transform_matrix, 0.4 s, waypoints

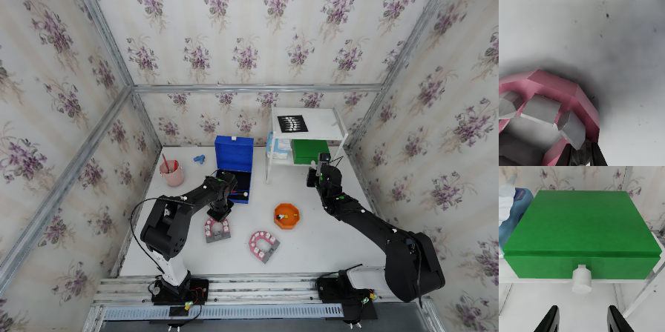R 416 -236 204, 93 -6 -37, -6 -100 1, 40. L 273 168 41, -1 1 -100, 79 -61 -2, 14. Camera -119 65 882, 63 -2 -77, -1 -100 1
right matrix: 0.365 -0.059 0.929 0.416 -0.013 -0.998 -0.059 -0.236 0.931 0.009 -0.365 0.204; gripper: 0.040
left matrix: 0.610 0.793 -0.010 0.273 0.793 -0.610 0.011 0.168 0.003 -0.015 -1.000 0.041; gripper: 0.014

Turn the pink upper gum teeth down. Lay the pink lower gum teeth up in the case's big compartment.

right matrix: 0.414 0.030 0.910 0.403 0.092 -0.996 -0.009 -0.227 0.906 0.087 -0.415 0.197
left matrix: 0.610 0.793 0.001 0.276 0.793 -0.610 0.004 0.166 0.004 -0.002 -1.000 0.040; gripper: 0.008
